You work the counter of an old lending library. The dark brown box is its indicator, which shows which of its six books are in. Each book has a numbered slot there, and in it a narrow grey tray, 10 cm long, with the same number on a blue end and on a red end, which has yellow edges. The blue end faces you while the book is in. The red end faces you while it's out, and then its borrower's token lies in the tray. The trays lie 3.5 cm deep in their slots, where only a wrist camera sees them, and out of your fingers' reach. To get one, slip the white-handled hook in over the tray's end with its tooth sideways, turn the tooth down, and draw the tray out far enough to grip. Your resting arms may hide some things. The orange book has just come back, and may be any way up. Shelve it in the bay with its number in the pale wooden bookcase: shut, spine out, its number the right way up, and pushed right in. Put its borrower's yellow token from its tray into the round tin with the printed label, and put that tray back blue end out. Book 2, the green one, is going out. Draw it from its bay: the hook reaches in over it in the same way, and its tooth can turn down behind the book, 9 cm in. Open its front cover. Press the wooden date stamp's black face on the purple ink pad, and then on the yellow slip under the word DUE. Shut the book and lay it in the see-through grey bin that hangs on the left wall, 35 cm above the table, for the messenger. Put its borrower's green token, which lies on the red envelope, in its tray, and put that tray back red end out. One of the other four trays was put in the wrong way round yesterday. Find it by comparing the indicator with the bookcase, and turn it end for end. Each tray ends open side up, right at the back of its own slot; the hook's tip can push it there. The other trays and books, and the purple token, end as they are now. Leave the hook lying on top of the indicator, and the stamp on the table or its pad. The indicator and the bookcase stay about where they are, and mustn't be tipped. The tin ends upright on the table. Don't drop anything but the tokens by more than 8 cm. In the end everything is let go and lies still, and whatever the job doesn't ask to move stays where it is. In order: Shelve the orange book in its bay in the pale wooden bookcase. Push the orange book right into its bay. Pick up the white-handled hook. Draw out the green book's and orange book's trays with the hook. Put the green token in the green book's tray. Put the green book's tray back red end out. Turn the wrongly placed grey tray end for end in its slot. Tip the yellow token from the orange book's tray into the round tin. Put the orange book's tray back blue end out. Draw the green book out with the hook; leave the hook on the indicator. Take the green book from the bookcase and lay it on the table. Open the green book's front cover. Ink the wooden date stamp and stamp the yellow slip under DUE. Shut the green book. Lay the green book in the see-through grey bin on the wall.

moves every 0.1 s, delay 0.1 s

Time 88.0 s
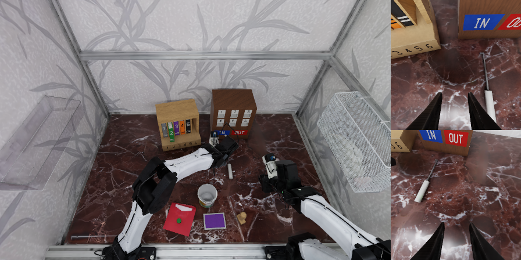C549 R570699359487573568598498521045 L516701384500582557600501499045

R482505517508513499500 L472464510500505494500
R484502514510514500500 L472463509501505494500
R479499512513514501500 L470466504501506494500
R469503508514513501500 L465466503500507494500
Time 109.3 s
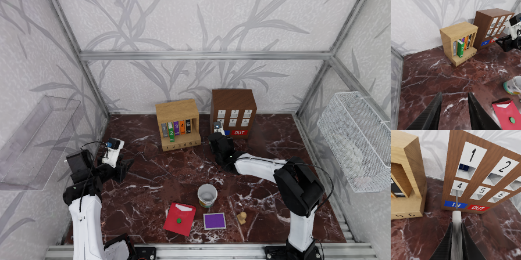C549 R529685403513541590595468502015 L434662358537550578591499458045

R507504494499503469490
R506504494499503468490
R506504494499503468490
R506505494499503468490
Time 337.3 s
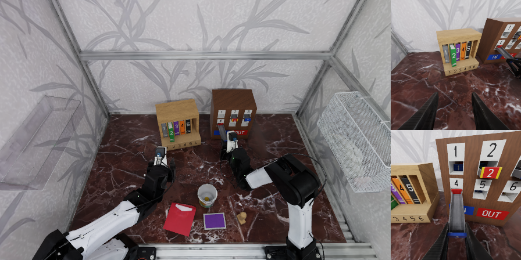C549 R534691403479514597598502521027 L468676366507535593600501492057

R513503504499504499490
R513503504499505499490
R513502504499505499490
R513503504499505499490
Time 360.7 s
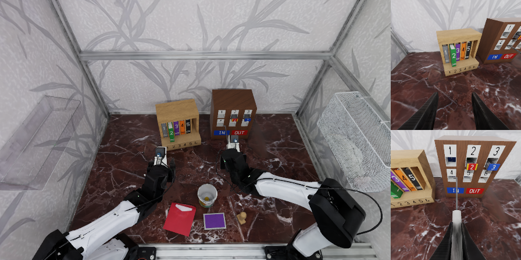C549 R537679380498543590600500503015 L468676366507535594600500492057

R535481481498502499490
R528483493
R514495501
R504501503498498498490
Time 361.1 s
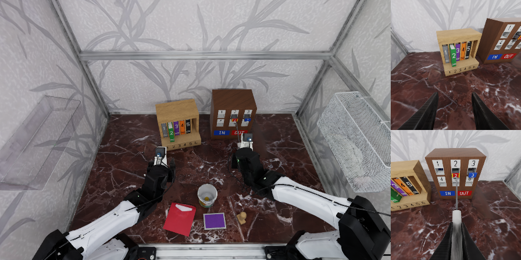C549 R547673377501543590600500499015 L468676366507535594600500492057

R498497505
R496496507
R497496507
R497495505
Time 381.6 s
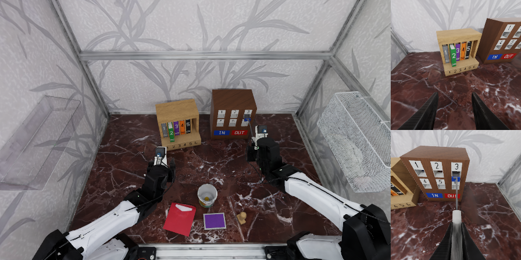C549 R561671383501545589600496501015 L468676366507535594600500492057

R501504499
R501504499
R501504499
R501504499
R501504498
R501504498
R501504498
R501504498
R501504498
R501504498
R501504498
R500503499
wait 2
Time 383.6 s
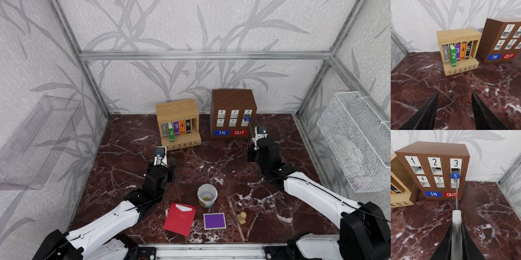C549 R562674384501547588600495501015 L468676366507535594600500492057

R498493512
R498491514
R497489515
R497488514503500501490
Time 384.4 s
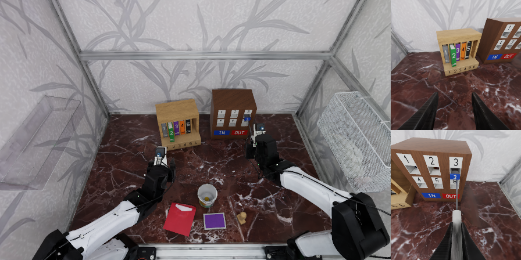C549 R562676389502548588600495501015 L468676366507535594600500492057

R498492514
R500500500500500500490
hold
R500500499
R500500498
hold
R500500495
R500500492502500501490
R500496484
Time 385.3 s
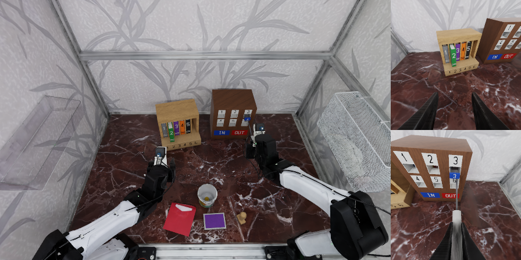C549 R563677388502549587600494501015 L468676366507535594600500492057

R500490478504500502490
R499481480504500502490
R498480484503501502490
R500488496
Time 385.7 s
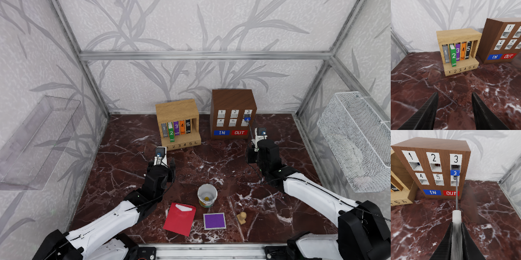C549 R562674383500545589600496502015 L468676366507535594600500492057

R501495503
R501496509
R500495509
R499494509
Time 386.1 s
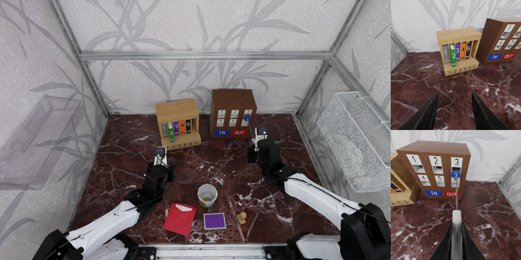C549 R562674384500546589600495502015 L468676366507535594600500492057

R501494509
R500493512
R500493512
R499493510
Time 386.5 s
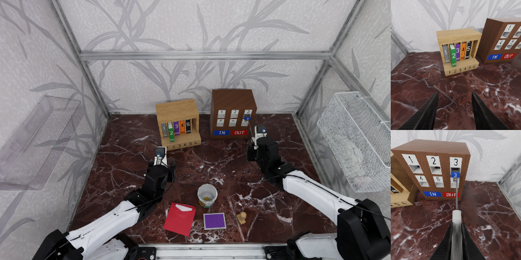C549 R562674386501547588600495501016 L468676366507535594600500492057

R498492508
R498492507
R498491506
R498491505
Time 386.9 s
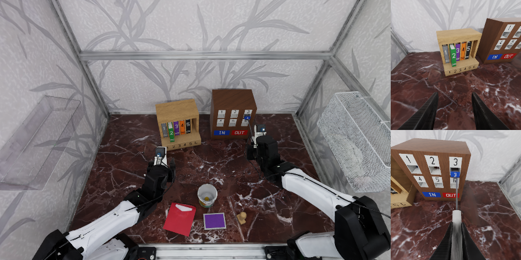C549 R562675387501548588600495501015 L468676366507535594600500492057

R498491505
R498491505
R498491505
R498491505
R498491505
R498492504
R499495502
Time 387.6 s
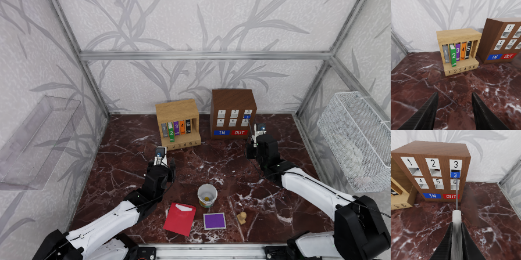C549 R562673388501546589600496501015 L468676366507535594600500492057

hold
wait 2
R500500503501500500490
R500500506
R500500507
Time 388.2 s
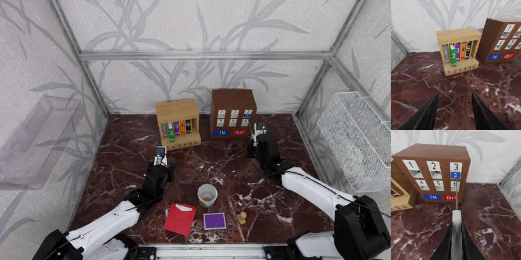C549 R562673388501546589600496501016 L468676366507535594600500492057

R500498508
R499497509
R499497510503500500490
R499498511
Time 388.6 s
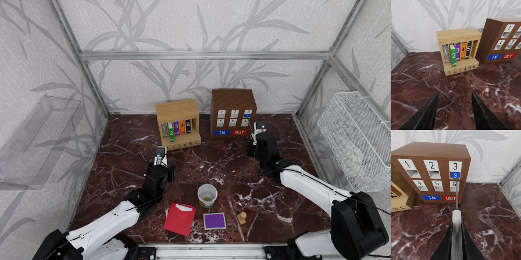C549 R562674391501547588600496501015 L468676366507535594600500492057

R499499510
R499498508
R499498508
R499498509
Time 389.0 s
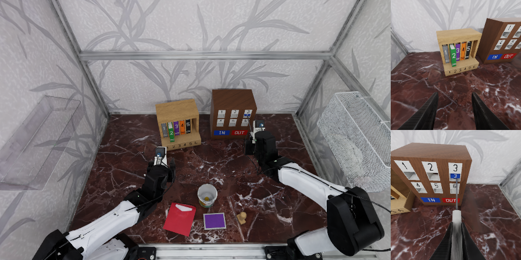C549 R562674393502546589600496500015 L468676366507535594600500492057

R499498510
R499499510
R500499510
R500498510
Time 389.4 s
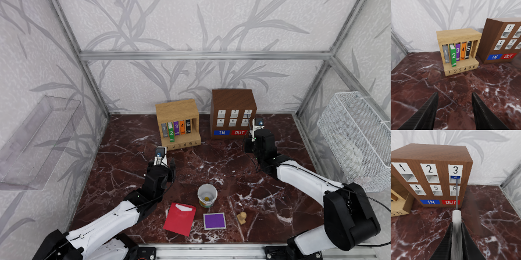C549 R562674396502545589600496500015 L468676366507535594600500492057

R500497510
R499496508
R499497506
R499498503
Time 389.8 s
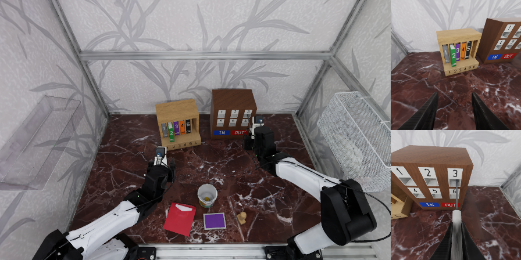C549 R562674399502545589600496500015 L468676366507535594600500492057

R499498502
R499498501
R499498501
R500498501
R500498501
hold
R499498501
hold
R499498501
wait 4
R500495500
R500492499
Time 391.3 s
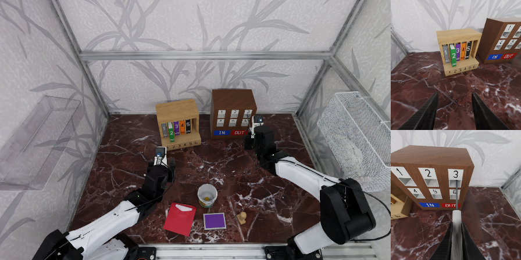C549 R562674399501545589600496501015 L468676366507535594600500492057

R500485496501499499490
R500478493
R501476486
R501475480
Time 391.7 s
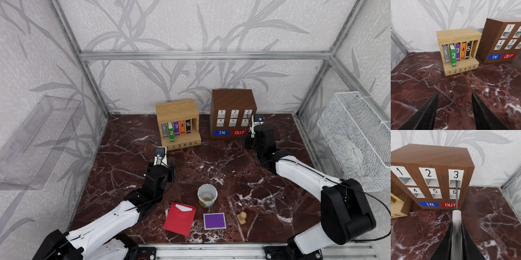C549 R562673398502547588600494501015 L468676366507535594600500492057

R502478475504501501490
R501482471505501502490
R502494467503502501490
R503498470502502501490
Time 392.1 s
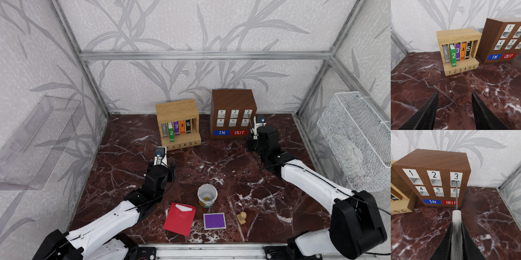C549 R562668391500546589600493503016 L468676366507535594600500492057

R504499476502503501490
R505500480502503502490
R505506481500503501490
R504510482
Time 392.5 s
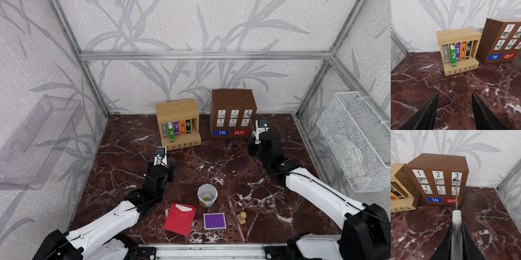C549 R562666386500543590600494503016 L468676366507535594600500492057

R504509483
R504509484
R505509484498502500490
R504510484498502500490
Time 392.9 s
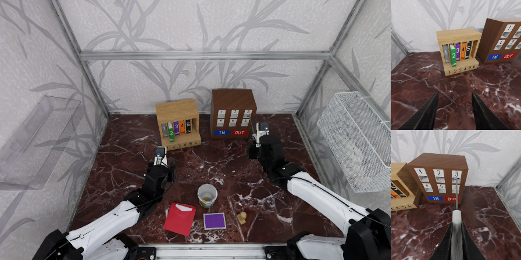C549 R562666383500543590600495502016 L468676366507535594600500492057

R504511485498502500490
R505512487497502500490
R505512490497502500490
R505511491497503500490
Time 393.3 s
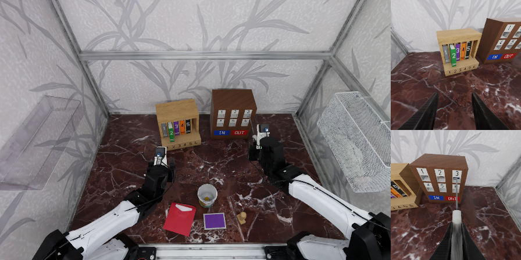C549 R561666381500542591600495503016 L468676366507535594600500492057

R505511491497503500490
R505511491497502500490
R504511491497502499490
R504511491497502499490
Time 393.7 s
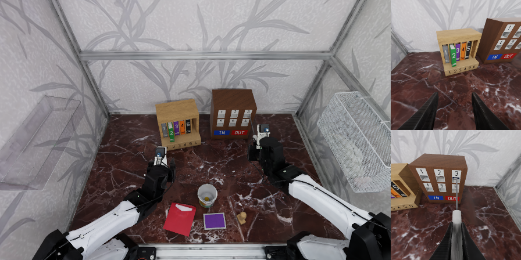C549 R562666381500542591600495502015 L468676366507535594600500492057

R504511491497502499490
R505511491497502500490
R505511492497502500490
R504510493
R503508494
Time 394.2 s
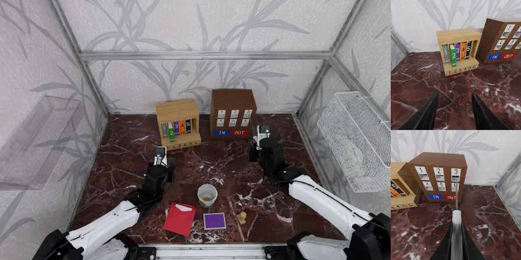C549 R562666381501543590600495501016 L468676366507535594600500492057

R503508494
R503508494
R503508494
R503508494
R503508494
R502506495
R501503497
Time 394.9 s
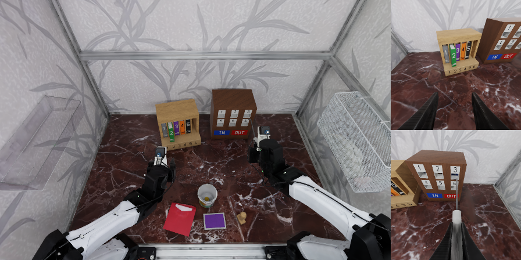C549 R562668380502544590600495501015 L468676366507535594600500492057

hold
hold
hold
R503501493
R505501486
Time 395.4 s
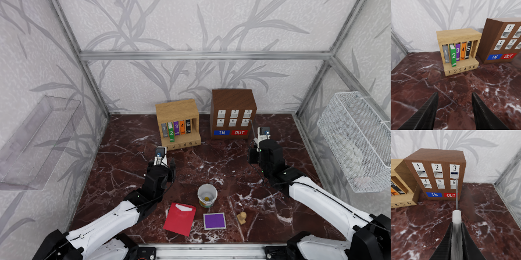C549 R563668379502544590600495500015 L468676366507535594600500492057

R506503475
R505504472
R504506473
R500511482
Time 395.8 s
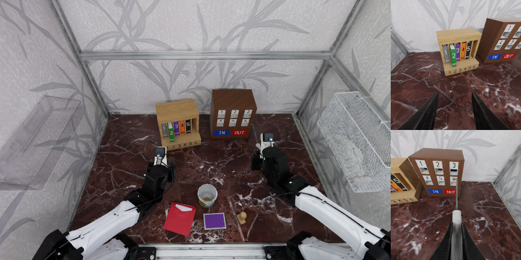C549 R564668370501543590600496501015 L468676366507535594600500492057

R497515489
R497514495
R498508503
R499502509
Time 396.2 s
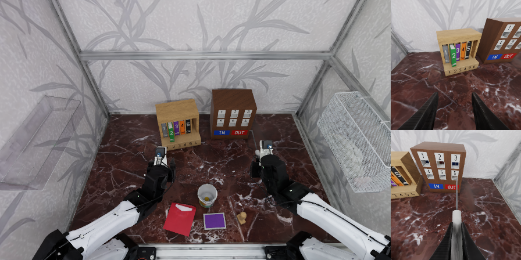C549 R563672367501545589600495501016 L468676366507535594600500492057

R497500513
R497498514501500501490
R496494514
R496489515503499502490
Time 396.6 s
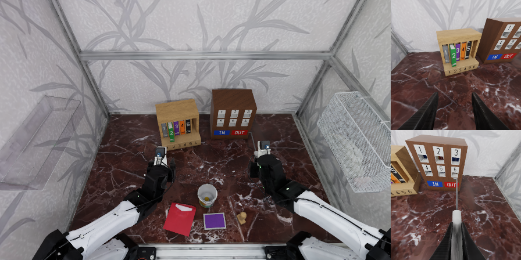C549 R563675368503547588600493501016 L468676366507535594600500492057

R495487516504499502490
R494487514504498502490
R495488511504498502490
R495489509503498501490
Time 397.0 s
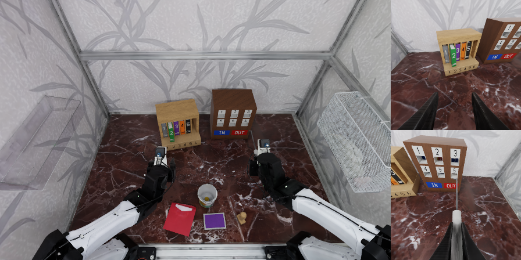C549 R562675370502546589600494500015 L468676366507535594600500492057

R496489509503499501490
R496490508503499501490
R496489509503499501490
R496490508503499501490
R496490508502499501490
R496490508502499501490
R496490508
R496491508
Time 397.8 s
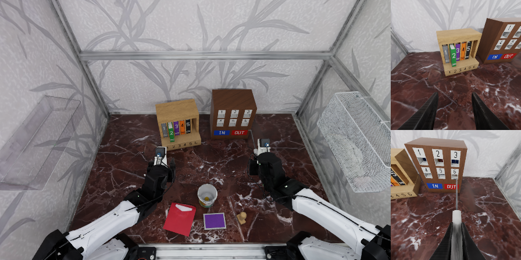C549 R562674370502546589600494500015 L468676366507535594600500492057

R496492508
R497493506
R498494505
R498495505
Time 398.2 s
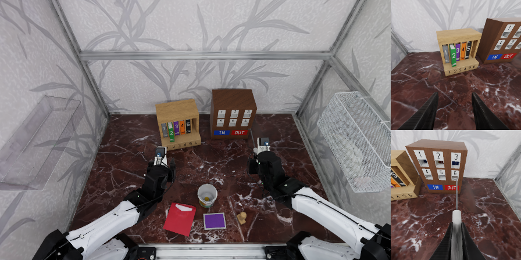C549 R562674371502546589600495501016 L468676366507535594600500492057

R498495505
R498495505
R498495505
R498495505
R498495504
R498495503
R499497502
R499498501
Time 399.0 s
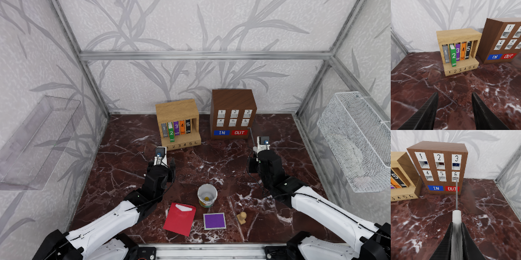C549 R562673372501545589600495501015 L468676366507535594600500492057

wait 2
R500498504
R500498507
R501498509
R500497509501499499490
R500497509
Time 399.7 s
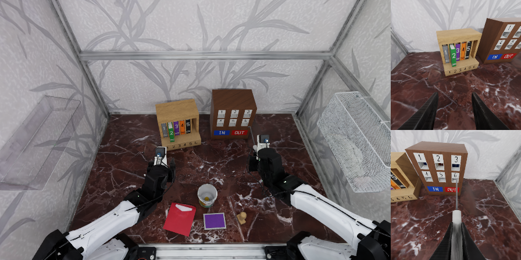C549 R562673374502545589600495501015 L468676366507535594600500492057

R499497508
R499498506
R499498503
R499498502
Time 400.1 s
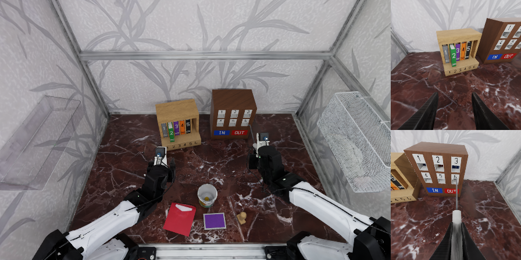C549 R562672376501545589600494502015 L468676366507535594600500492057

R499498501
R500498501
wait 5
R499499504
R500499506
R500500507
R500501507
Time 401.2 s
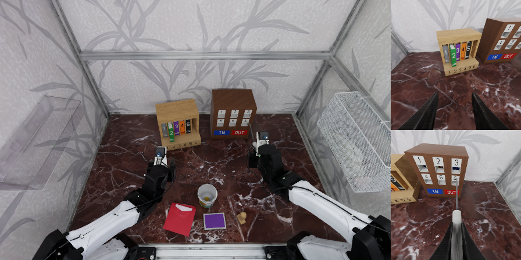C549 R562672377501544590600494502015 L468676366507535594600500492057

R499500508
R499500509
R499500509
R499500509
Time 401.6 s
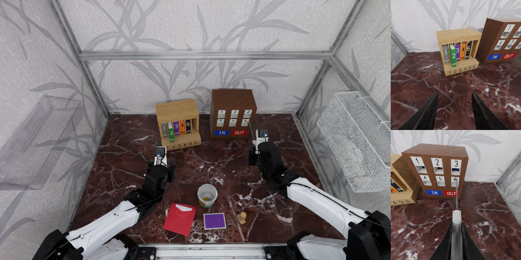C549 R562672380501545590600494501015 L468676366507535594600500492057

R499500508
R499500509
R499500509
R499501509500500501490
